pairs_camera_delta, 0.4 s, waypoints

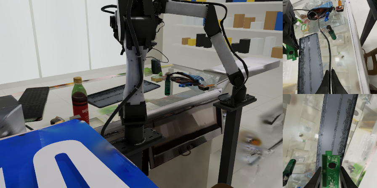R -9 -188 1196, -37 86 35, -79 -49 38, 27. L 7 -154 1070, 46 40 79, 57 55 -61, 3. Camera 425, 0 -94 -33

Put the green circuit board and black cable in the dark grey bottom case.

R: position x=-80 y=+59 z=+102 rotation rx=-2.0 ry=-4.4 rz=+5.4 grip=-3 | L: position x=-115 y=+67 z=+110 rotation rx=+3.8 ry=+0.8 rz=+7.3 grip=-3
